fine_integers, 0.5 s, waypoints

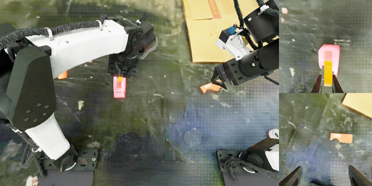R 232 -200 198, 30 13 -95, 42 -91 1, 78. L 303 142 98, 21 26 -94, 2 -97 -26, 17. Camera -30 61 595, 45 1 -89, 1 -100 0
23248,-20012,19842,-29675,-6594,-4938,7766,30327,14195,9788,-28637,49,-3151,1671

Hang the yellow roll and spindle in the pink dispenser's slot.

23223,-20031,19847,-29681,-6595,-4931,7800,30145,14340,8131,-28357,146,-2448,1149
